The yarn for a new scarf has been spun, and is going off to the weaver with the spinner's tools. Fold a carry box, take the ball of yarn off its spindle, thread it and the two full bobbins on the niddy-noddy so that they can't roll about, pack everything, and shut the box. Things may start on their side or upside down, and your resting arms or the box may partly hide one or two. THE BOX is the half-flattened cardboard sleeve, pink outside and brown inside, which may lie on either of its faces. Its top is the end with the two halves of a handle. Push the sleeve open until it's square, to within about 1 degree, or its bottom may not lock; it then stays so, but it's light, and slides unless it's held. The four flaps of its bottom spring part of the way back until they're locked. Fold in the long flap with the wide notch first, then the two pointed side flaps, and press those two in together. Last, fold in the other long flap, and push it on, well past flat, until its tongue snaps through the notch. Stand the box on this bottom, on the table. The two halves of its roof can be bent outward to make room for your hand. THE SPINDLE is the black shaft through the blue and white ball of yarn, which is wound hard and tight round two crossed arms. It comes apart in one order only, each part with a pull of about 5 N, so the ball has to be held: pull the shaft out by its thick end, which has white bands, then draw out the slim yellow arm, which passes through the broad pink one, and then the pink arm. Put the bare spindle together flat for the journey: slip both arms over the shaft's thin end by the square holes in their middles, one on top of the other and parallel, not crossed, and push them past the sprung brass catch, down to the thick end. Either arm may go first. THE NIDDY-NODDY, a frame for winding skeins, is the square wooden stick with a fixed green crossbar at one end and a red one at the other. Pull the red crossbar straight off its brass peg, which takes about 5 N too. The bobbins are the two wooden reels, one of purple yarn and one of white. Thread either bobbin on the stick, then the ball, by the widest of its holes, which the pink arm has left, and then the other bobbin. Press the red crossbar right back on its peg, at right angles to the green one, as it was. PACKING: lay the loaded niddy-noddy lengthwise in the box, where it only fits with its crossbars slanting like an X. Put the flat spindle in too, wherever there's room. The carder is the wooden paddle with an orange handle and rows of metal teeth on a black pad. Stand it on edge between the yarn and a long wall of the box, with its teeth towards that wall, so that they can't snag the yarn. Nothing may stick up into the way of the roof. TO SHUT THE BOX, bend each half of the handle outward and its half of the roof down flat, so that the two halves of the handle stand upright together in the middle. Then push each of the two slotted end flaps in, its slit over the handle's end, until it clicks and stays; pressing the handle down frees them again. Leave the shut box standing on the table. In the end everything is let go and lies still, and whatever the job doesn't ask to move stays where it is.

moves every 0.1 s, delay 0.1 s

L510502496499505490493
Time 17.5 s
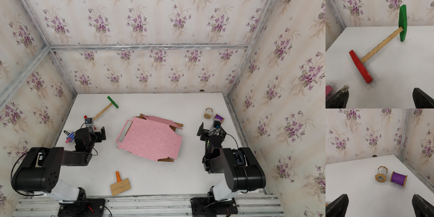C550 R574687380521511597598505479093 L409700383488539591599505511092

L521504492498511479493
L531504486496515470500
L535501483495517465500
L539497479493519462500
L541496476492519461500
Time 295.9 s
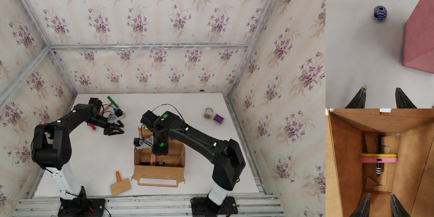C550 R501682336486599499498501600030 L450696377572568510522491403043

R502487497 L455530555527480525500
R500487498502500503500 L452521554528478523500
R500486499502500503500 L450512554529476522500
R499487499502500503500 L447500552530474521500
R499490499 L445490551531472520500
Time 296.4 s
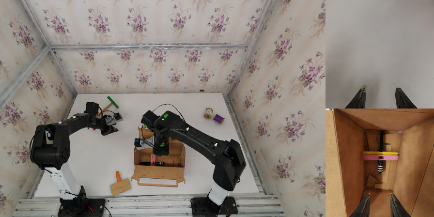C550 R502680336486599499498500600030 L434710392544579542543523413043

R500496499 L443479547533470518500
L442470543534469517500
L440461536535468515500
L439454531536467514500
L455456524530475509500
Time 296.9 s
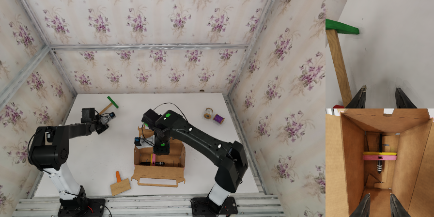C550 R502678335484599500498499600030 L414711402507569572559556441043

L472460518523484506500
L487465514517491503500
L493472509512495501500
L496477505509497501500
L498479504508498500500
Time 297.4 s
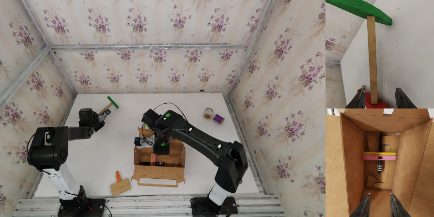C550 R502678335484599500498499600030 L407706406494558581562566457043

L499482503507498500500
L500488502505499500500
L500495501
hold
L501502499
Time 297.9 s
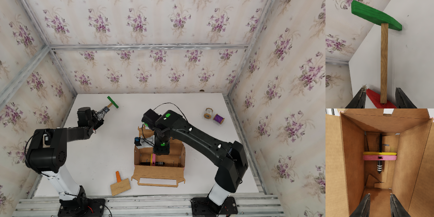C550 R502678335484599500498499600030 L406701407493553585563568463043

L502502499
L501502499
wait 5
L500510512
L500518521500502500500
L499523529
L500519524
L500512523
L500506523503502500500
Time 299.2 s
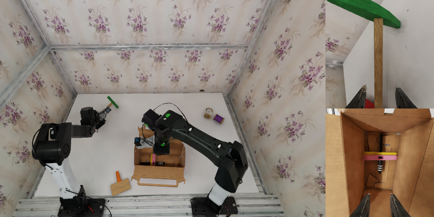C550 R502678335484599500498500600030 L406708412493555583563567461043

L500506525503502500500
L500508517
L500509514
L500508514
L499508516
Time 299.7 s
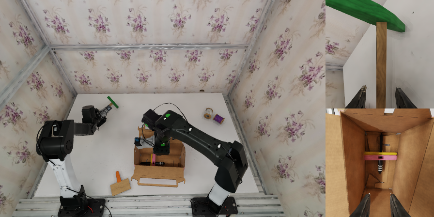C550 R502679335485599500498500600030 L406709417493553585563568462043

L499509515
L499510514
L499510514
L499509512
L499507510
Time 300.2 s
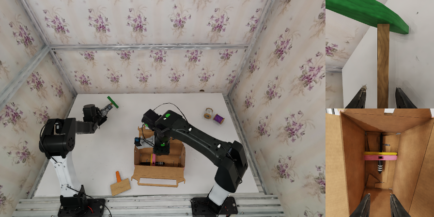C550 R502679335485599500498500600030 L406711421494553585563568462043

L500506507
L500505507
L500506507
L500506507
L499505505
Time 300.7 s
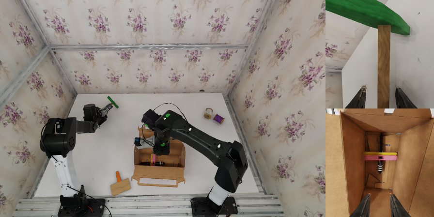C550 R502679335485599500498500600030 L406711422494553585563568462043

L499503502
hold
hold
hold
hold
